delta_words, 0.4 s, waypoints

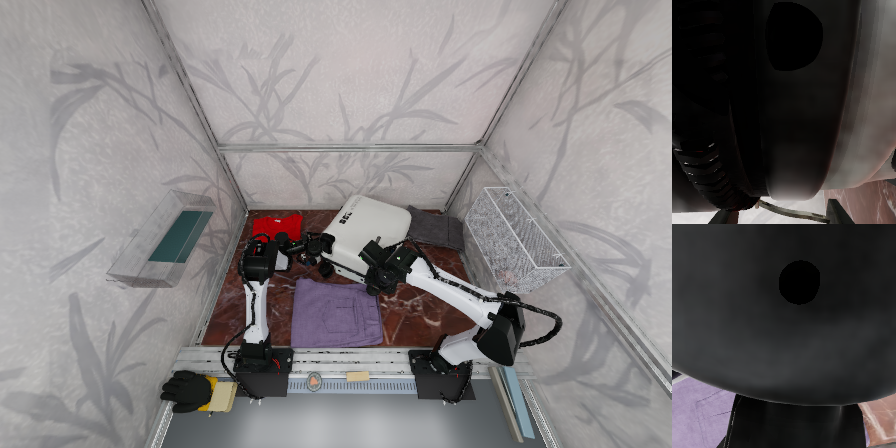R 138 726 331, -8 97 23, 90 17 -41, 44. L -71 798 578, 93 1 36, 1 100 -6, 44. Camera 892, -1 77 64, 100 1 0

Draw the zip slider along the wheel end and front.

R right 0 tipaway 0 close 44 L left 11 up 10 near 3 tipaway 3 cw 3 tipleft 1 close 15
